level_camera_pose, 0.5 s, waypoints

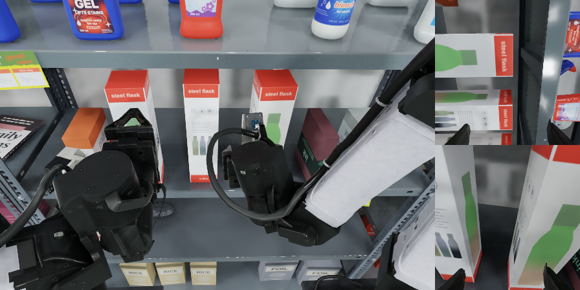R 71 397 420, -5 22 97, 99 -10 8, 70. L -125 291 342, -15 -2 99, 2 -100 -1, 70. Camera 200, 1 68 73, 100 -2 0
R518599355495522597599490508070 L469573336485498599502400499070

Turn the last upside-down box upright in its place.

R569610360491547588599500511069 L473572333485497599493400496069
